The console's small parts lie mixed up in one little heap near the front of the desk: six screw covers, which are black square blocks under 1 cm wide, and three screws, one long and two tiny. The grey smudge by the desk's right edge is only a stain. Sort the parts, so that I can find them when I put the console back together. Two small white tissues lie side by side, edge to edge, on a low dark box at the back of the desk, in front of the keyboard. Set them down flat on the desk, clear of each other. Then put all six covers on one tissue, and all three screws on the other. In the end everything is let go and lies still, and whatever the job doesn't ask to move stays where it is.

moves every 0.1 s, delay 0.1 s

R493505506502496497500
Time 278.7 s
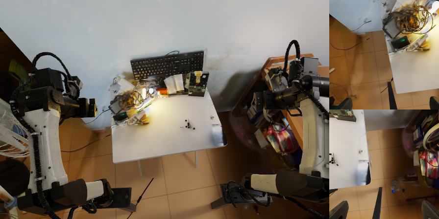C556 R599639351499589545600499504094 L420639345500588547600498504094

R487510513504491494500
R479516520507486490492
R476514525511482487492
R476511528514481485491
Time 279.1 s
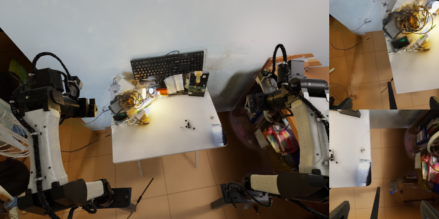C556 R594645354498590544599495514089 L420639345500588547600498504094

R477508531516481484495
R477508533517481484493
R477507534517481484500
R477506535517481484493
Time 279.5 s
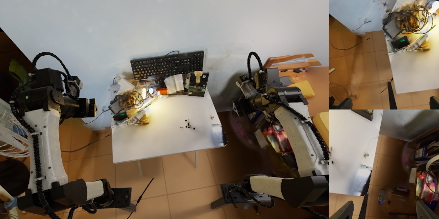C556 R584653360498586551592481534079 L420639345500588547600498504094

R477505536518481484495
R476506536517480485493
R475508536517480485495
R474509537516480485493
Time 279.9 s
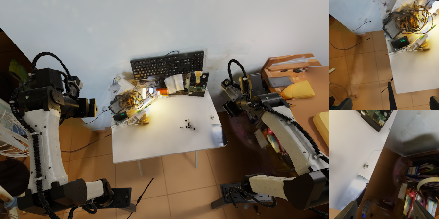C556 R576659368497579561579465549070 L420639345500588547600498504094

R472512538515480485495
R472512538515480485493
R471512537516479485495
R471511536516479485493
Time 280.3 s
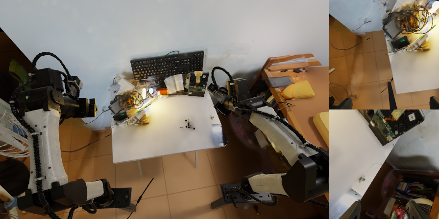C556 R567666376494573568562450560061 L420639345500588547600498504094

R470510536516479485495
R469509537516479485493
R468510536516479485495
R468510534516478486493
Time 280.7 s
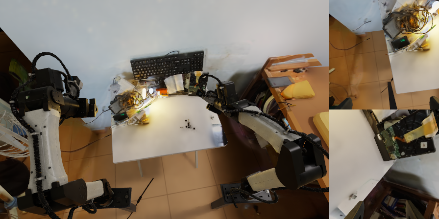C556 R558673385488568573540436566052 L420639345500588547600498504094

R467511533515478486495
R467511532515478486493
R464511532515477487495
R462510532515476487493
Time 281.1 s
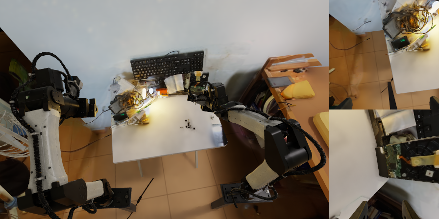C556 R550681393484563576516426565043 L420639345500588547600498504094

R460507532516475488495
R460502534516475489493
R459498535517475490495
R463496533515479493500
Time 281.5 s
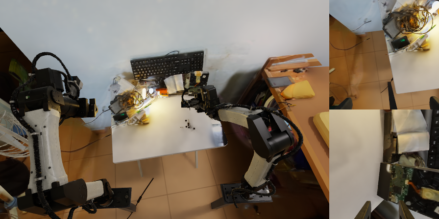C556 R542691400476560576491421560034 L420639345500588547600498504094

R467498530513483495500
R472501526510488498500
R476501524508492500500
R479501521506494502500
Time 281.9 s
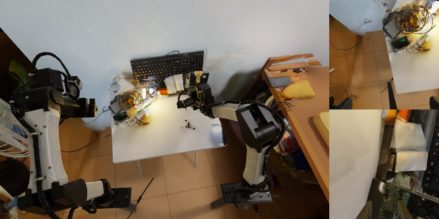C556 R535695408470556577478417552033 L420639345500588547600498504094

R482497516505495503500
R484495514505496503500
R484495513505496503500
R485496514504496503500
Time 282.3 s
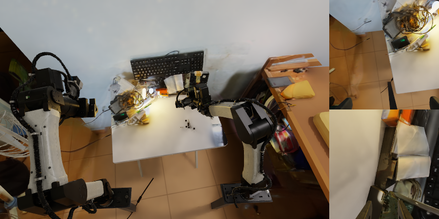C556 R533697411469555577477417551033 L420639345500588547600498504094

R485497512504497503500
R486497511503497502500
R486497511503497502500
R485497512503497502500
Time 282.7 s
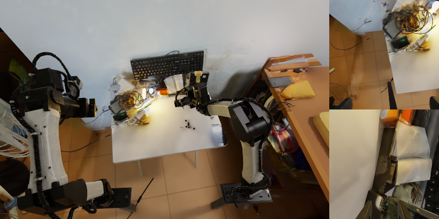C556 R532698414469555578477416550033 L420639345500588547600498504094

R487498510503497502500
R488498506503497502500
R489498504502497502500
R489496505503497502500
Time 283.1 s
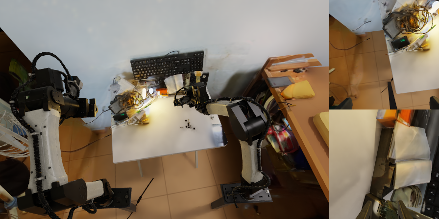C556 R531699415469555578477416550033 L420639345500588547600498504094

R489496504503497502500
R489496505503497502500
R490495504502497502500
R493495503502498502500
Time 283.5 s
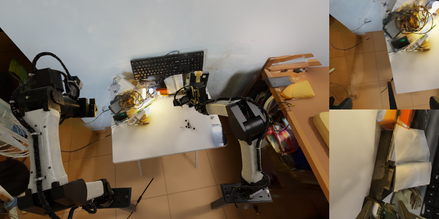C556 R530699416467554578477416549033 L420639345500588547600498504094

R496496502
hold
hold
hold
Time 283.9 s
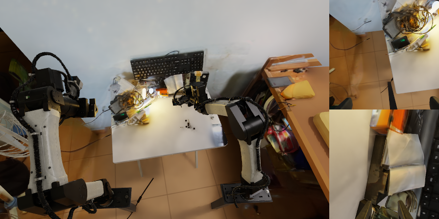C556 R528698416465552578478414547033 L420639345500588547600498504094

hold
R499502505
R497503510
R497504510
R499506508
